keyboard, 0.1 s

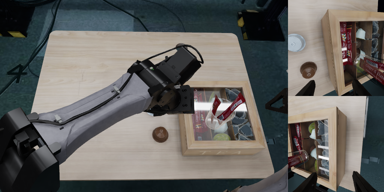R 402 577 278, -43 87 25, 90 44 2, 62. L 117 580 276, 41 89 19, 91 -40 -9, 62. Camera 727, 3 88 47, 100 -3 0

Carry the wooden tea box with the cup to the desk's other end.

R> w1
